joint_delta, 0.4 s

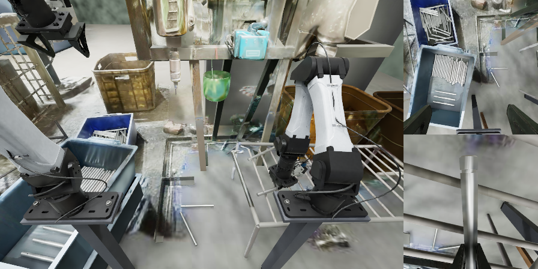R joints -5 144 36 20 5 66, 215 -344 355, 1 -8 -100, -95 -32 2, 14. L joints 12 78 98 -84 7 11, 276 352 874, 44 -2 -90, 0 -100 2, 92. Camera -243 0 1000, 79 -2 -62, -1 -100 1

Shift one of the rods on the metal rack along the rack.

R499524498527500478486 L441408357579520538495
